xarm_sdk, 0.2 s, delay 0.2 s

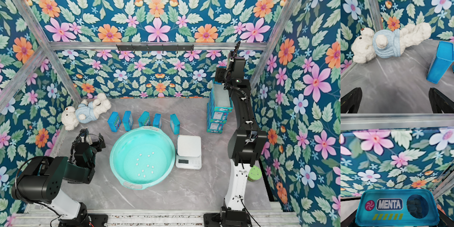R 628 -356 321, 90 -9 -44, -10 -99 0, 79. L 378 350 106, 93 28 -24, 28 -96 -6, 94. Camera -112 -61 905, 63 -1 -78, -1 -100 0
right.set_servo_cartesian([628.4, -356.4, 320.5, 179.9, -64.1, -5.7])
right.set_gripper_position(718)
left.set_servo_cartesian([377.7, 349.6, 105.6, -164.9, -75.6, 1.4])
left.set_gripper_position(850)

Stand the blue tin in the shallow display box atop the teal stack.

right.set_servo_cartesian([642.2, -354.8, 290.8, 180.4, -63.5, -6.1])
right.set_gripper_position(624)
left.set_servo_cartesian([377.8, 349.6, 105.7, -164.9, -75.6, 1.4])
